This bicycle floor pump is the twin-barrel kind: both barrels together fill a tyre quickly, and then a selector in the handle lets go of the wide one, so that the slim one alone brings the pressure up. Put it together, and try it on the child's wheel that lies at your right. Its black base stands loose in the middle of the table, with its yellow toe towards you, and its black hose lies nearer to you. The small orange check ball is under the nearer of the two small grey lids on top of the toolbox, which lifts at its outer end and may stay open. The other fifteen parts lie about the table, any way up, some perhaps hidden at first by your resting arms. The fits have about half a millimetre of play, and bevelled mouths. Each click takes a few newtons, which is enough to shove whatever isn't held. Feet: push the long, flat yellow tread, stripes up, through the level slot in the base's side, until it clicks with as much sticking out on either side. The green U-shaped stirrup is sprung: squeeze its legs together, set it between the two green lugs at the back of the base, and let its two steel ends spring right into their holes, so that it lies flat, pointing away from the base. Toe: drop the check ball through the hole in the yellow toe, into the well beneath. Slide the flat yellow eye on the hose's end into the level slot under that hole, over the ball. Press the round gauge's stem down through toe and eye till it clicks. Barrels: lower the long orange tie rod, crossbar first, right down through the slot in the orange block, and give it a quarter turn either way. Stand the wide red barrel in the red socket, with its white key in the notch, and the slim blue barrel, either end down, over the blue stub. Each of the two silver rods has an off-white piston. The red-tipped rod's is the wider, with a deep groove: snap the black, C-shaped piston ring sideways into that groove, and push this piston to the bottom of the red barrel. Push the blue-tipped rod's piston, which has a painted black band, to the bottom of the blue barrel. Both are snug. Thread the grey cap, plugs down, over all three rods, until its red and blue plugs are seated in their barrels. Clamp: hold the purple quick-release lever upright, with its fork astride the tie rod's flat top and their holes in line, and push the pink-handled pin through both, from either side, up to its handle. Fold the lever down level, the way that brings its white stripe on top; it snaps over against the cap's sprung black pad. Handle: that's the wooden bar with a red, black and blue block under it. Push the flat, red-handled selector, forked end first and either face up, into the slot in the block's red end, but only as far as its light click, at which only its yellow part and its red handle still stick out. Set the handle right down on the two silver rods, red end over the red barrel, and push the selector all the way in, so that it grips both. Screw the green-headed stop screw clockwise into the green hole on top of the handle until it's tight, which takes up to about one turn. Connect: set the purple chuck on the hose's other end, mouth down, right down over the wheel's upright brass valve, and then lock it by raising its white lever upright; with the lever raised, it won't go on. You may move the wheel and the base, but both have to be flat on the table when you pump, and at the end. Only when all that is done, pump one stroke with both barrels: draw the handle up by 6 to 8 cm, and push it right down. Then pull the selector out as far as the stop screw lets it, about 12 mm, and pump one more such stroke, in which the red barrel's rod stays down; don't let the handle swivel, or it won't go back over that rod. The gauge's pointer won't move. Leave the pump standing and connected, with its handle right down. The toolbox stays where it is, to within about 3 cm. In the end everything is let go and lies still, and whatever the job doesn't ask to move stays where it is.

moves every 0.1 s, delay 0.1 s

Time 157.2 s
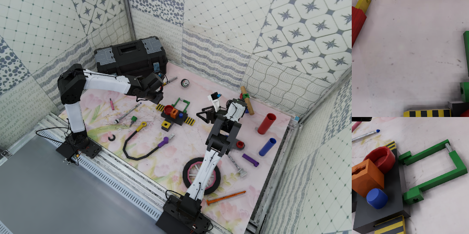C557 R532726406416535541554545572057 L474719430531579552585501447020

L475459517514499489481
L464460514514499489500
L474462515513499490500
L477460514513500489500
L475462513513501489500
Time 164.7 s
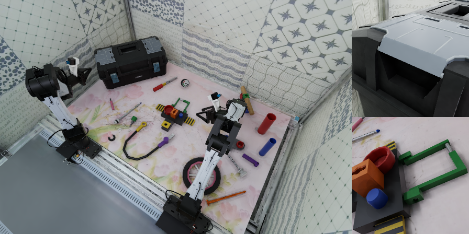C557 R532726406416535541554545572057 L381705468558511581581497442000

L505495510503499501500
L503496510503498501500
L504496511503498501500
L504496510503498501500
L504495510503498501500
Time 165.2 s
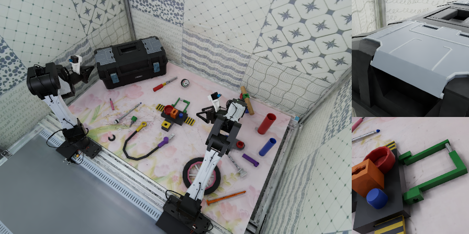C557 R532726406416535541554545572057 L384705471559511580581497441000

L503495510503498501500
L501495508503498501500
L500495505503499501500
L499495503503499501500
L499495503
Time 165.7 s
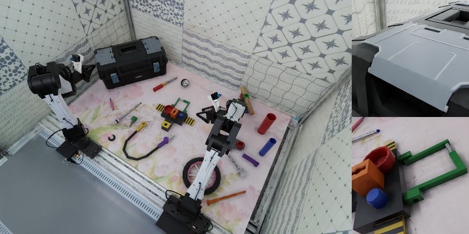C557 R532726406416535541554545572057 L385705473558511581581498442000

L499495503
L499495503
L499496503
L499496502
L500496502
L500496502
L500497502
L500496502
L500497501
L500497501
L500497501
L500497501
L500497501
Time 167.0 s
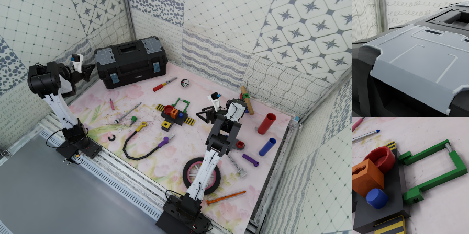C557 R532726406416535541554545572057 L384704473558510581581499442000

L500497501
L500498501
L500498501
L500498501
L500498501
L501498501
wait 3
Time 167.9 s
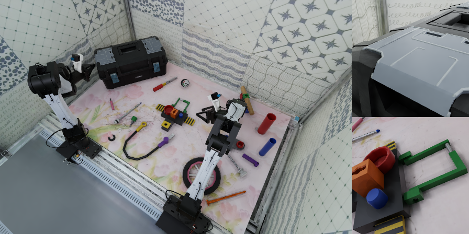C557 R532726406416535541554545572057 L384704474558509581582499442000

hold
L504500507
L508501513
L510498516
L509494516
L505484510
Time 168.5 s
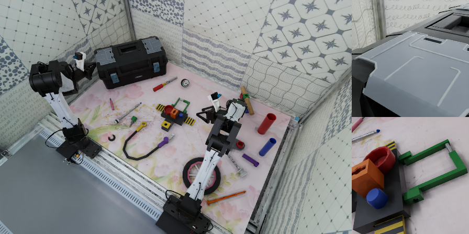C557 R532726406416535541554545572057 L388703478558508581581501441000

L502477505
L504469503
L507460502
L512458503
L515462502
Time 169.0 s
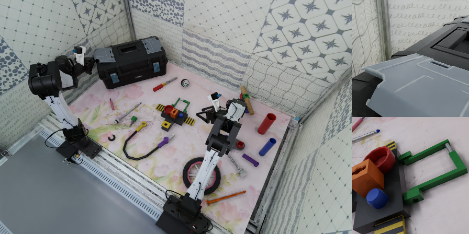C557 R532726406416535541554545572057 L389694481557509582582501443000

L518468503
L519470503
L521472505
L522473505
L524476506
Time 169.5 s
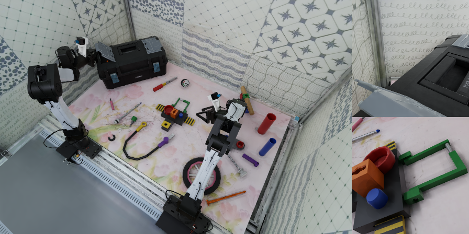C557 R532726406416535541554545572057 L397684483558509581581500442000

L525478507
L517483504
L516486504
L515489503
L517488504
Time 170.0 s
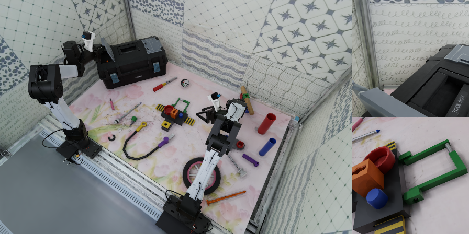C557 R532726406416535541554545572057 L405680486557510582582500443000

L513490503
L511493503
L510497503
L511499503
L511500503
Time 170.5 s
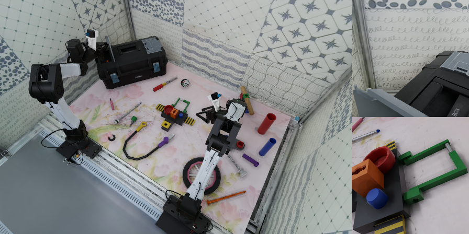C557 R532726406416535541554545572057 L410679488556510582582501443000

L511501503
L511501503
L510501503
L507501502
L504500501
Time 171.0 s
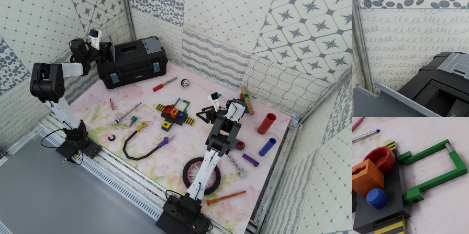C557 R532726406416535541554545572057 L412679489556510582582500443000

L503500500
L503499500
L503499500
L503499500
L503499500
L503500500
L503499500
L502500500
L502499500
L502499500
L502499500
L502499500
L502499500
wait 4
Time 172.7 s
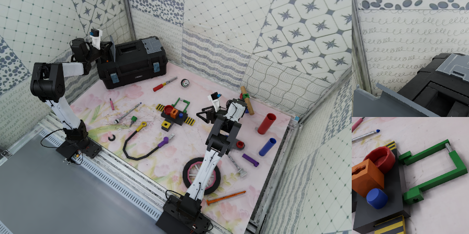C557 R532726406416535541554545572057 L413679489557510582582500443000

hold
L491500487499499499500
L483500477498499499500
L479499471
L480498473492495501500
L485499479487491501500
L489507484481488502526
L488512489477485502526
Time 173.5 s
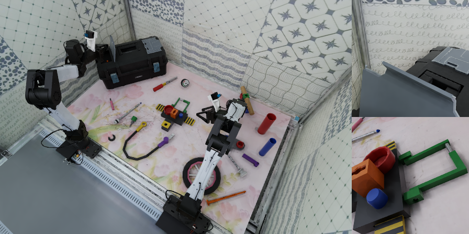C557 R532726406416535541554545572057 L409678480554517582584495446007

L488514493475484502518
L486514493475483502500
L486514492475482503500
L486514491475482503500
L486514491475482504500
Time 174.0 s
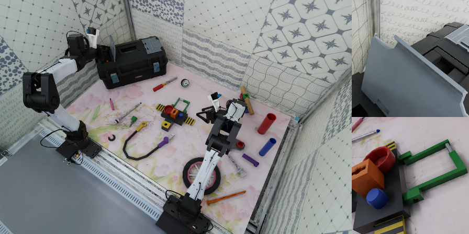C557 R532726406416535541554545572057 L409680480541541582591484462025

L485515492475481504500
L485521492473481504500
L485526491472481504500
L484527490471482504500
L484525489472482504500
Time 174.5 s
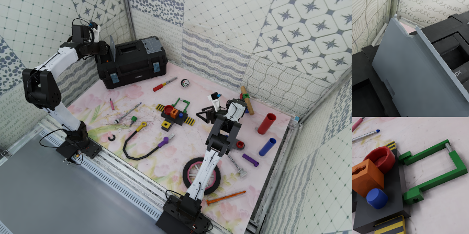C557 R532726406416535541554545572057 L408681480526562574596479483025

L484522488473482505500
L485522486473482505500
L486521485472482505500
L485521484472482505500
L485521482472483506500
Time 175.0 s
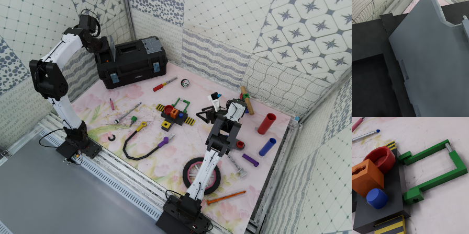C557 R532726406416535541554545572057 L407684481514581557597479506025

L484521480471483506500
L485520478471483506500
L485519478471483506500
L485517476477488506500
L486515476483492506500
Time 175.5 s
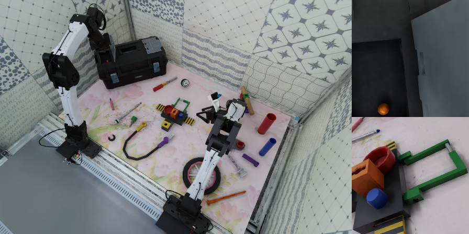C557 R532726406416535541554545572057 L406687481505593536595484527025

L486511476488495506500
L488506483492496505500
L489505488494497505500
L490504491495498505500
L490504492496498505500
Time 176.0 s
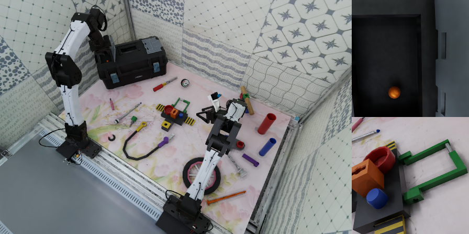C557 R532726406416535541554545572057 L405688477503596529594487531025

L490505493496498505500
L490506492496499505500
L490506492496499505500
L490507492496499505500
L490506492496499505500
L490507492496499505500
L491507492496499505500
L490507492496499505500
L490506493496499505500
L490506493496499505500
L490507492496499505500
L490507492496499505500
L490507492496499505500
L490507492496499505500
L490506493496499505500
L492505493496499504500
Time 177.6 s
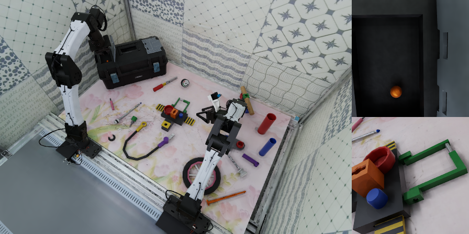C557 R532726406416535541554545572057 L405689477502596528594489532025

L493504494497499503500
L495503495497499502500
L495503496498499502500
L495503496
L496503496
L496503497
L496502497
L496502497
L495511499498499502507
L495520501498499502507
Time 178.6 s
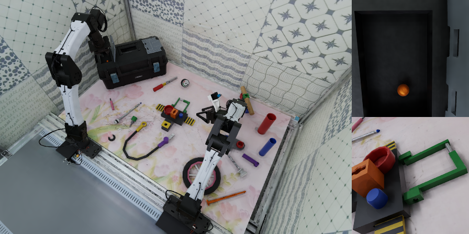C557 R532726406416535541554545572057 L404690476500596527594491532028

L494525504498499502500
L494521507
L495514509503499502500
L496512508503499502500
L495510507
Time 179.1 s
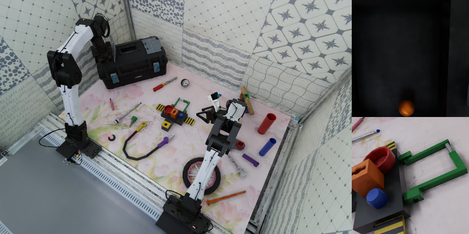C557 R532726406416535541554545572057 L404699476498597523594494533031

L495506506
L495505506
L495505505
L495507504
L495509503
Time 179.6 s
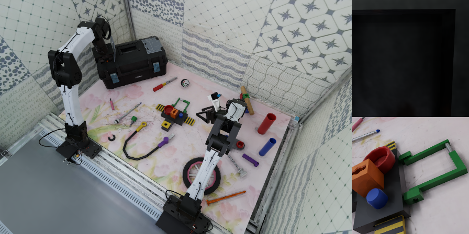C557 R532726406416535541554545572057 L404702478498597525594494533031

L496506503
L497503504
L497503504
L497503504
L497503504
L497503504
L497503504
L497503503
L497503504501500500469
L497503503501500500469
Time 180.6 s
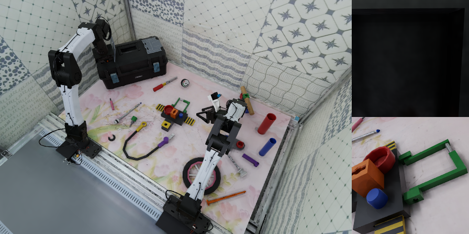C557 R532726406416535541554545572057 L403703478497597525594494533014

L497503502500500500487
L497503500499500500490
L497503500499500500490
L497503499499500500490
L496503499
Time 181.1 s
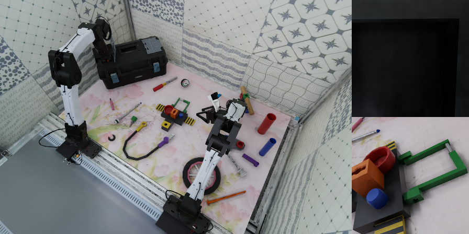C557 R532726406416535541554545572057 L403703479497596527594493533011

L496503499
L496503498
L497503498
L496503498
L496503498
L497503498
L496503498
L497503498
L496503498
L496503498
L496503498
L497503498
L496503498
L496503498
L497503498
L497503498
L497503498
L497503498
L497503498
L497503498
R490493491495500503500 L498492495
R480486482490500505500 L499482492
R473480476487500507500 L500475490
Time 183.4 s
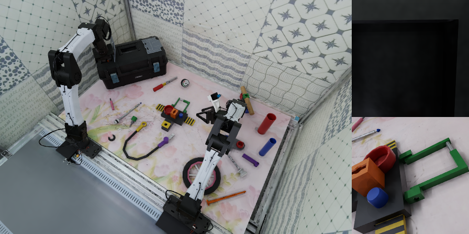C557 R531728404415535539552550569057 L403703478498597526594494533011

R470470474487500507500 L501466490
R469466473486500507500 L501463490
R475472476487501507500 L501469489
R474483474485501508500 L502473486497501501490
R472493472484501509500 L503477482496502501490
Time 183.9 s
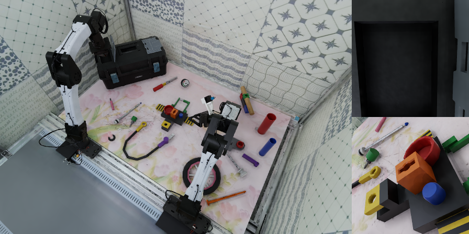C557 R520721394412534532547566558057 L403690477498596529594492533011

R475495475486501509500 L503481483496502501490
R476497479488501508500 L509489472495505501490
R478498482490501507500 L515494461495508502490
R476500479489502507500 L518494451495511502490
R483497487494501505500 L514485463500509501490
